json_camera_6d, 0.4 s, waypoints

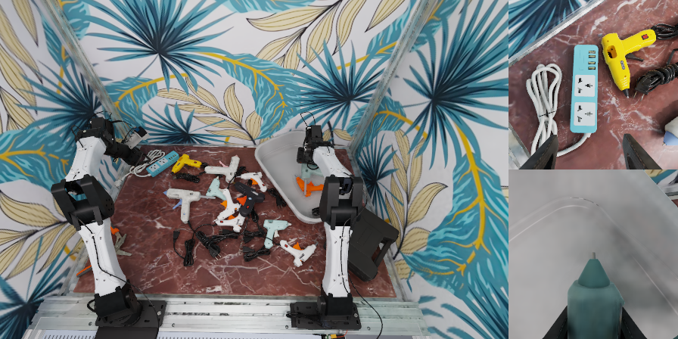R 241 -50 1003, 7 9 99, 99 14 -9, 40. L -473 -55 929, 35 15 92, 78 50 -38, 56. Camera 832, 1 -62 -78
{"right": {"position": [0.241, -0.050, 1.003], "rotation": [0.144, -0.986, 0.080, 0.987, 0.137, -0.085], "gripper": 0.040}, "left": {"position": [-0.473, -0.055, 0.929], "rotation": [0.523, -0.850, -0.058, 0.777, 0.503, -0.379], "gripper": 0.056}}

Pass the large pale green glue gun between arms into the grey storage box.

{"right": {"position": [0.246, -0.031, 1.019], "rotation": [0.140, -0.983, 0.115, 0.987, 0.129, -0.097], "gripper": 0.000}, "left": {"position": [-0.475, -0.046, 0.933], "rotation": [0.524, -0.851, -0.032, 0.777, 0.493, -0.391], "gripper": 0.057}}
